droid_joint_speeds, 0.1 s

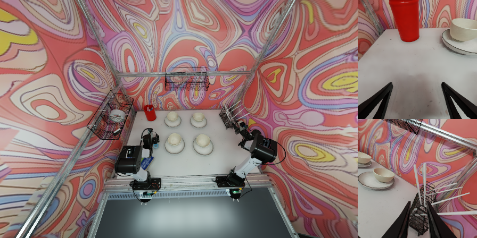R joints -35 105 38 72 -57 -21, 413 -423 180, 93 37 5, 31 -85 42, 31. L joints -1 91 20 44 -4 1, 377 311 55, 89 5 -46, 4 -100 -4, 93. Camera -125 76 882, 64 -2 -76, -3 -100 0

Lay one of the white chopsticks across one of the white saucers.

[0.12, 0.08, 0.31, -0.22, -0.14, -0.21, 0.67, 0.00, 0.00, 0.00, 0.00, 0.00, 0.00, 0.00]
